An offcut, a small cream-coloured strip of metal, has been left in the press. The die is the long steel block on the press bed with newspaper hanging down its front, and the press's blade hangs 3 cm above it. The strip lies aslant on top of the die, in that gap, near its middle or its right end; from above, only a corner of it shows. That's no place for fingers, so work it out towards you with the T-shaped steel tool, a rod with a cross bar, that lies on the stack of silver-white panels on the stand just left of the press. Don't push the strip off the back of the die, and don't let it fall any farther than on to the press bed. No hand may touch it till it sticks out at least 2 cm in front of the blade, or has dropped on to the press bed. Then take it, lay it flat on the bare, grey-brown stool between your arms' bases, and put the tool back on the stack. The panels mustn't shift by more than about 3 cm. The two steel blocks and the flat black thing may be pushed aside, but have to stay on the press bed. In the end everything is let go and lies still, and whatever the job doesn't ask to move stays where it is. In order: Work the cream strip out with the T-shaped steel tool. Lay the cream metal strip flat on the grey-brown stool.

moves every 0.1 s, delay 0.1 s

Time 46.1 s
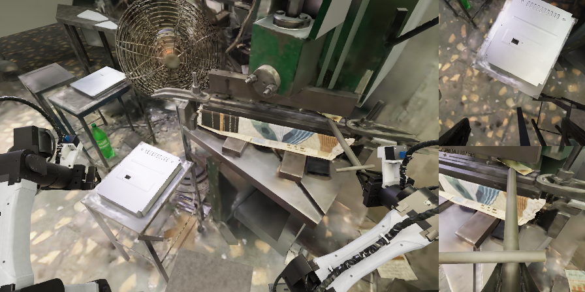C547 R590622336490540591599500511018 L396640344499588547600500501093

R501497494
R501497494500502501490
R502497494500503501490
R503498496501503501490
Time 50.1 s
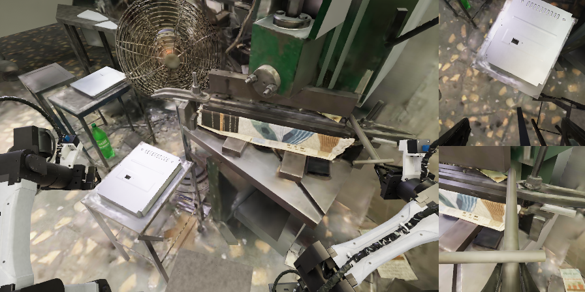C547 R603620340495539592600502504018 L396640344499588547600500501093

R511499509
R511498509
R511498509499500497490
R512498509499501497490
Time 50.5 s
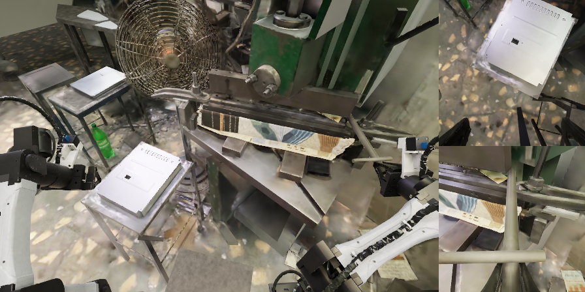C547 R603620342493539592600502506018 L396640344499588547600500501093

R512498508499501497490
R512498509499501497490
R512498510499501497490
R512498509499501496490
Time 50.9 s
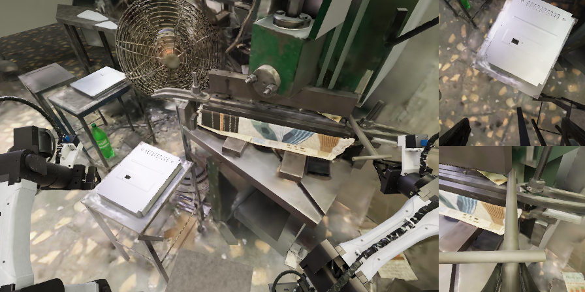C547 R604620344491539592600503508018 L396640344499588547600500501093

R513498509499501496490
R513498509499501496490
R512498509499502496490
R512500508499502496490
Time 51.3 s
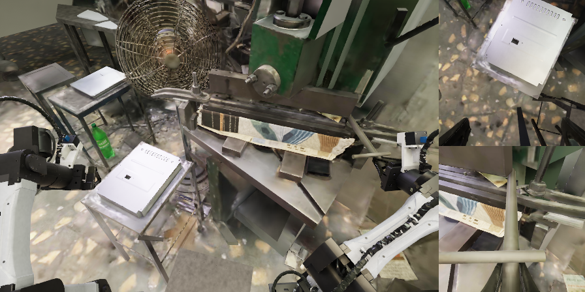C547 R604620346489539592599502511018 L396640344499588547600500501093

R512501507499502496490
R512504506499502496490
R512506505498502497490
R511508505498502497490
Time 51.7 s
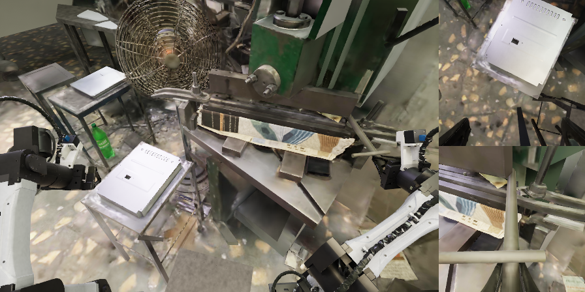C547 R604620347489539591599501511018 L396640344499588547600500501093

R510511504498502498490
R511511504498503498490
R510510503497503498490
R509506503498503498490
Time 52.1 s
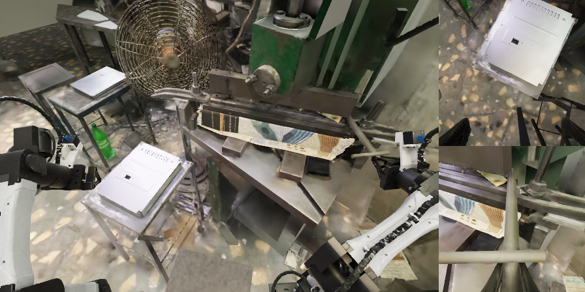C547 R605621348489539591599502511018 L396640344499588547600500501093

R508504502498503497490
R509504502498503498490
R508505502498503498490
R507505501498503498490
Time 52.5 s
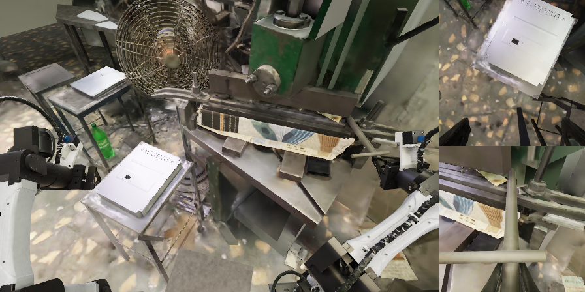C547 R605621348490539591599501511018 L396640344499588547600500501093

R506505501
R504503500
R503502500
R501502499
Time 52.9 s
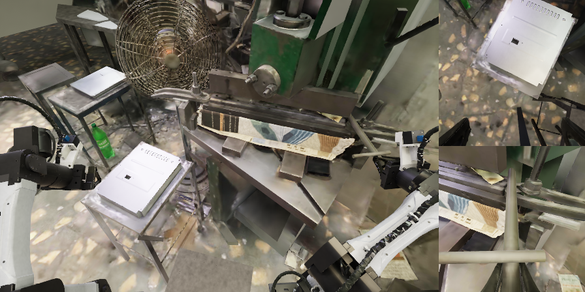C547 R607622348492540591600499509018 L396640344499588547600500501093

R501502499
R500502499
R500502499
R500502499
R500502499
R500502499
R500502499
R500502499
R500502499
R500502499
R500502500
R500502500
R500502500
hold
R498502499497500501490
R495502499496499501490
R492501498496499501490
R490501498496498502490
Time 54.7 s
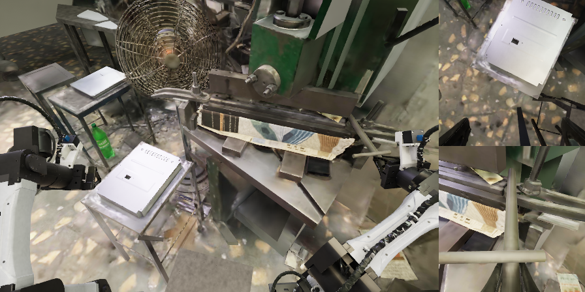C547 R607622348493541591600498509018 L396640344499588547600500501093

R489502497497498502490
R487502496497498502490
R488502496498498502490
R487502494498498502490
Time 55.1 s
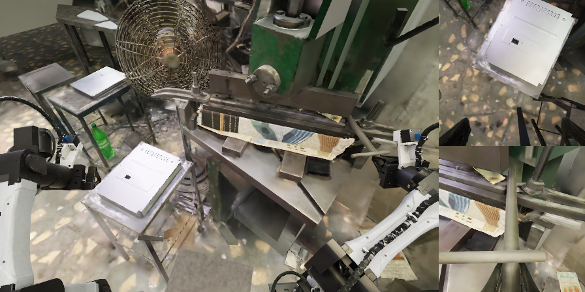C547 R605621348492542590600498509018 L396640344499588547600500501093

R487502494498498502490
R489503495498498502490
R488503495499498502490
R488503494499497502490
